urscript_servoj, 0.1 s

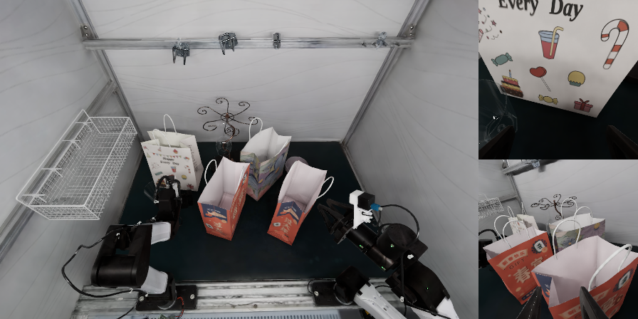R joints 32 17 42 -32 -1 11, 169 -195 339, 84 54 -10, 52 -84 -18, 38. L joints -2 86 23 37 -7 -3, 383 318 92, 89 10 -44, 11 -99 1, 94. Camera -124 65 890, 65 -2 -76, -2 -100 1
servoj([0.5525, 0.2927, 0.7388, -0.5595, -0.0207, 0.1861]) # right
rq_move(153) # right
servoj([-0.0271, 1.4974, 0.3981, 0.6455, -0.1177, -0.0550]) # left
rq_move(0) # left

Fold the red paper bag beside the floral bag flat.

servoj([0.0671, 0.1620, 0.6278, -0.5174, -0.5115, 0.0903]) # right
